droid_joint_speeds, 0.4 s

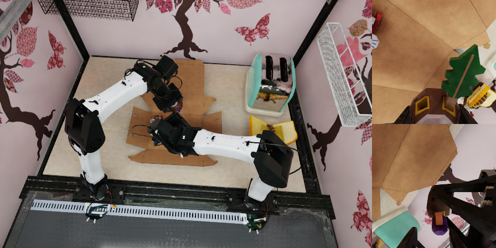R joints 69 95 67 -23 56 -84, 270 9 186, 90 3 -44, 32 65 69, 35. L joints -34 107 99 -61 14 -72, 327 22 172, 14 -40 -91, 53 -74 41, 48. Camera -184 -35 915, 50 1 -87, 6 -100 2

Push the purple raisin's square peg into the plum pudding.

[0.00, -0.01, -0.01, 0.01, 0.01, 0.00, 0.61, 0.00, 0.00, 0.00, 0.00, 0.00, 0.00, 0.55]
